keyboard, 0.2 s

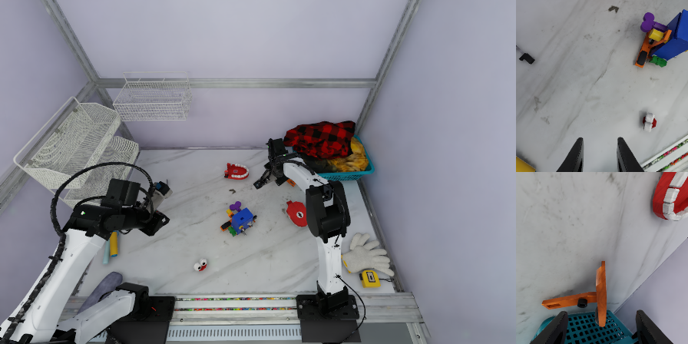R 79 786 608, -7 88 48, -59 -42 69, 61. L -305 662 328, 24 87 43, 87 0 -50, 29. Camera 883, 0 79 62, 100 -1 0

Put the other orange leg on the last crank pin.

R> f10 w5 x19
